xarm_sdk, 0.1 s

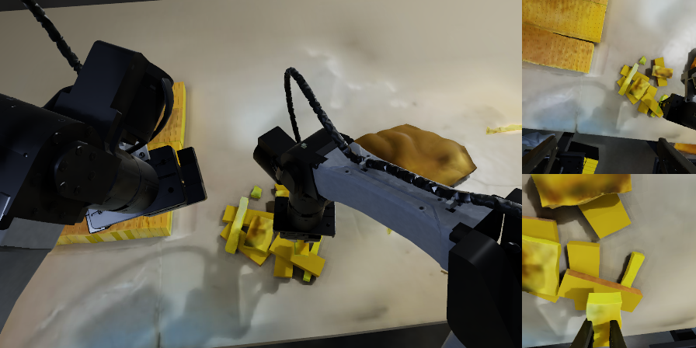R 276 -82 75, -3 -1 -100, -21 -98 2, 16. L 266 125 296, 39 -7 -92, 14 -98 14, 93. Camera 23 22 707, 53 -6 -84, -12 -99 0
right.set_servo_cartesian([276.1, -81.7, 74.7, 179.0, 1.5, -12.0])
right.set_gripper_position(147)
left.set_servo_cartesian([265.8, 125.5, 296.3, 171.5, -21.9, 11.2])
left.set_gripper_position(850)

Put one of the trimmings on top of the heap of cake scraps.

right.set_servo_cartesian([288.0, -96.7, 100.4, 179.7, 0.2, -9.5])
right.set_gripper_position(135)
left.set_servo_cartesian([265.7, 104.7, 298.8, 168.5, -21.2, 20.3])
left.set_gripper_position(748)
